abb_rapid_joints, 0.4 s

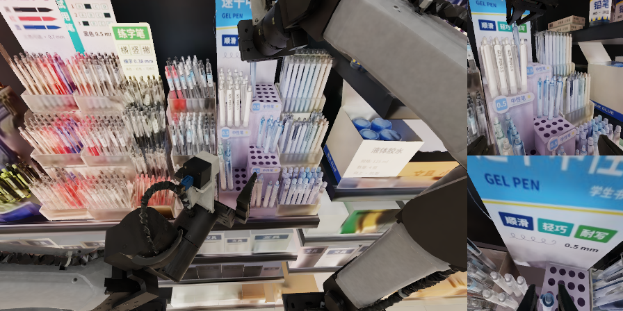R joints 27 89 106 -48 16 6, 407 -71 391, 86 14 -49, 18 -98 4, 21. L joints -73 60 10 65 -40 11, 189 -12 249, 83 -52 20, -53 -85 -2, 93. Camera -84 -1 544, 72 -5 -69, -4 -100 2
T_ROB_R: MoveAbsJ [27.2,89.1,106.5,-48.2,15.5,6.4], vmax, fine, tool0;
T_ROB_R: g_MoveTo 21.0;
T_ROB_L: MoveAbsJ [-72.5,59.8,9.8,64.8,-39.5,10.6], vmax, fine, tool0;
T_ROB_L: g_MoveTo 93.2;

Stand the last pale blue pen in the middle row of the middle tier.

T_ROB_R: MoveAbsJ [27.2,89.1,106.5,-48.2,15.5,6.3], vmax, fine, tool0;
T_ROB_R: g_MoveTo 0.0;
